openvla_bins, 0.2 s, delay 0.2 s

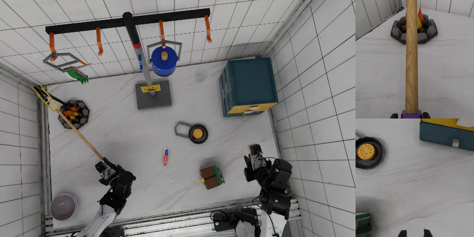R 286 159 960, -21 -44 87, 95 -30 7, 17. L -326 190 1049, -59 -63 50, 78 -61 15, 20. Camera 1164, 0 -19 -98

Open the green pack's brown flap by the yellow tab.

128 128 128 128 128 128 46 130 125 121 134 131 129 25
